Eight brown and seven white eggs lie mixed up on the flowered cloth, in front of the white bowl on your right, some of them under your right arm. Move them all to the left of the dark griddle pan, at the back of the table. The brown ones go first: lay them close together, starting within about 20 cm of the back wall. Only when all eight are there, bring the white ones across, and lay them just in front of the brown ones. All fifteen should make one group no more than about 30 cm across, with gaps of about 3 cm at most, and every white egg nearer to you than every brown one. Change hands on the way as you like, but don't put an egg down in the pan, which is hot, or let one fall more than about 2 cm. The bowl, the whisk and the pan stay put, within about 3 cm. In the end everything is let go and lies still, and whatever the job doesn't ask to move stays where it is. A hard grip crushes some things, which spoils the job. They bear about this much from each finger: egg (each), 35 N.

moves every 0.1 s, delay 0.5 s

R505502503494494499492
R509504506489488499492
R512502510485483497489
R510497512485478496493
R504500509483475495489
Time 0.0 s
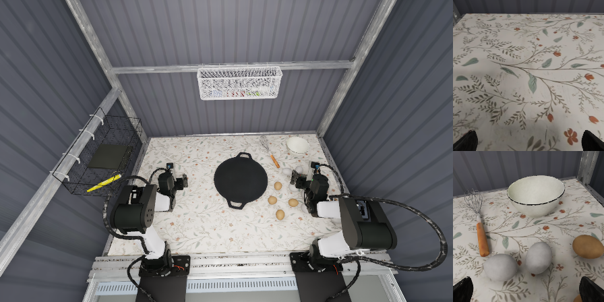C550 R593693384513537592598507483094 L433702387489546588599504511093

R502507505481474495492
R501513503479473495488
R502516500478473494492
R503514499479473493489
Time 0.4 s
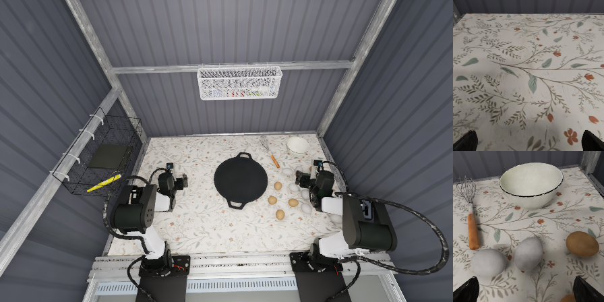C550 R597695386508547588599505489082 L433702387489546588599504511093

R503512498479474493493
R503512496480474492492
R505511495480474492495
R506511493481475491500
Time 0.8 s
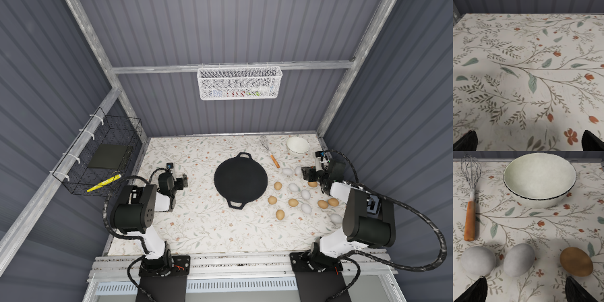C550 R602695391494560580600499509067 L433702387489546588599504511093

R507511493481475491500
R507511491481476489500
R509511491481476488500
R511510490482477487500
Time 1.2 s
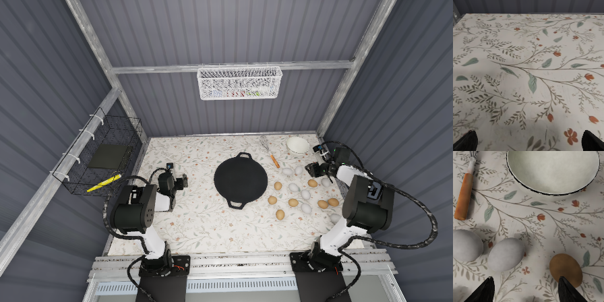C550 R605698394484574565595493531056 L433702387489546588599504511093

R511510490482477486500
R510510489483478486500
R509509488484480487500
R506508488486482489500
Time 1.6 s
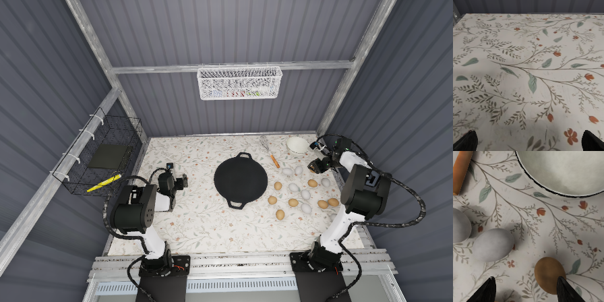C550 R609700396480583552586489550054 L433702387489546588599504511093

R502506488488485492500
R501505490489488494500
R501505491490489495500
R502505493491490495500
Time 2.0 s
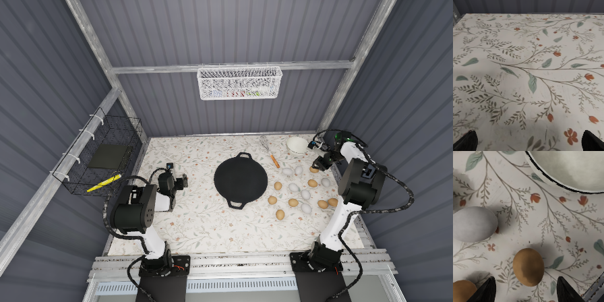C550 R615703398486592537571483569054 L433702387489546588599504511093

R500505493492491496500
R497504492493494498500
R495502492494495500500
R494502491494496501500
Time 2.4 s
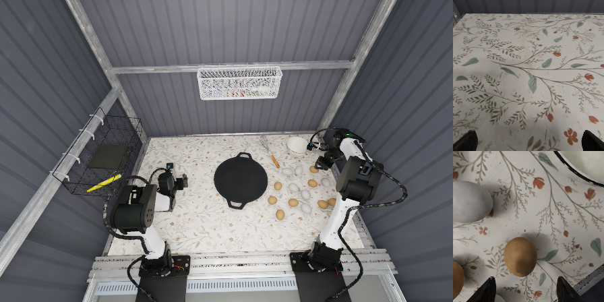C550 R619704397491595529560482578054 L433702387489546588599504511093

R493501492495497501500
R494502492495498501500
R493502493495498501500
R494502494495498501500
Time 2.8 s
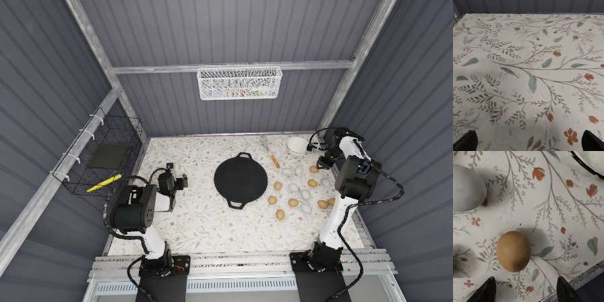C550 R621705398494596526555481581054 L433702387489546588599504511093

R496501495497498501500
R498501496
R499500497
hold
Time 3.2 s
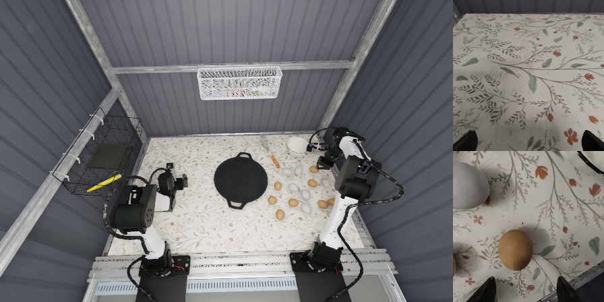C550 R621705397494597525554482582054 L433702387489546588599504511093

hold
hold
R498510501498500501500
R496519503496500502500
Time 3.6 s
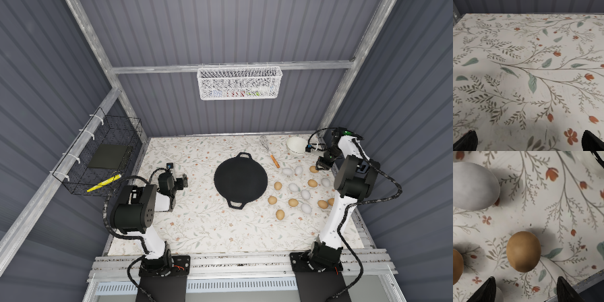C550 R619705396493597521552485584054 L433702387489546588599504511093

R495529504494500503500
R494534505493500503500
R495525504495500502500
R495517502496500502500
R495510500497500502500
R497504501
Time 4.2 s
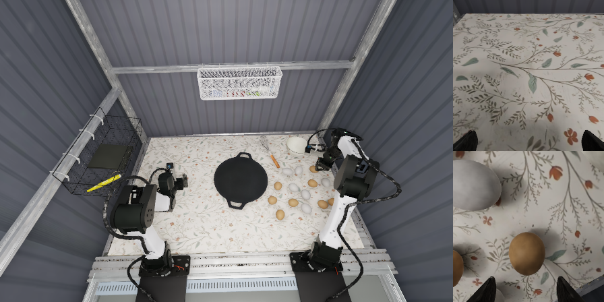C550 R619708395492598519552488585054 L433702387489546588599504511093

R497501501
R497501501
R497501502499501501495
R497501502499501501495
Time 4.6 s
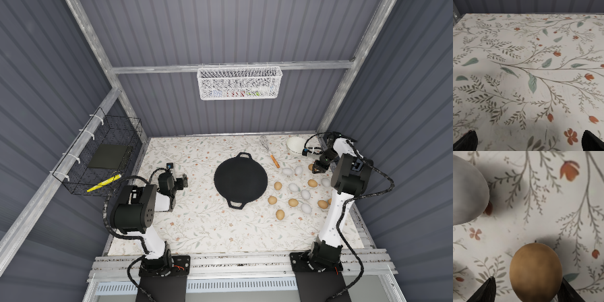C550 R618716397490598515551492585054 L433702387489546588599504511093

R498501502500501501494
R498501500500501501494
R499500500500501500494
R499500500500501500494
